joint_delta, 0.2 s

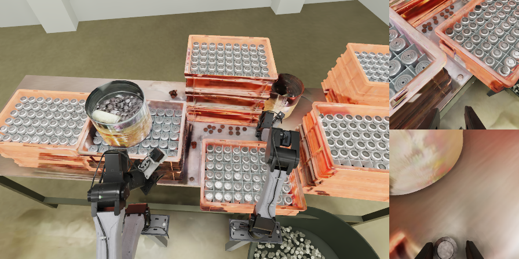R joints -8 127 72 9 23 27, 514 -365 14, 58 -48 -66, -68 -73 -7, 35. L joints 6 33 60 -79 38 39, 132 145 275, 55 -55 -64, -71 -70 -1, 26. Camera -149 15 969, 55 3 -83, 6 -100 1

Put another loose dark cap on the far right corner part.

R498507519482484492499 L500500500500500500501
